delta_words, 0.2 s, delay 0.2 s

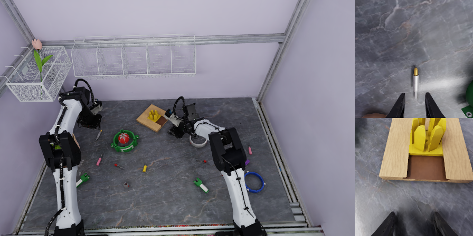R -35 874 633, -63 69 36, 51 1 86, 53. L -422 830 610, 2 99 13, 98 0 -18, 28. Camera 888, 0 78 63, 100 1 0

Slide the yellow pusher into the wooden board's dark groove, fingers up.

R left 3 up 9 away 3 tipaway 1 tipleft 1 L right 1 up 1 near 3 tipaway 0 open 1
